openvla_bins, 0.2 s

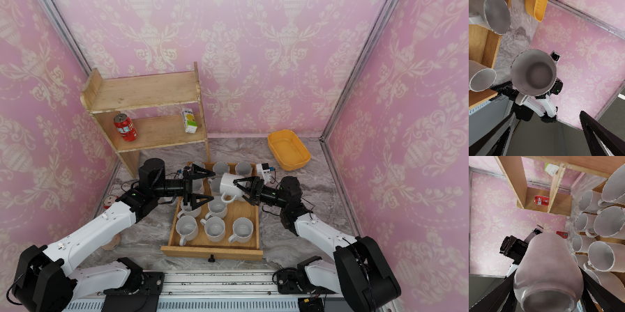R 13 110 748, -94 -23 26, 10 52 85, 74. L -79 101 693, 97 0 24, 11 -89 -44, 94. Camera 890, -1 -63 -77

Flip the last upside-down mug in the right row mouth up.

128 128 128 129 127 127 167 128 128 128 128 128 128 255
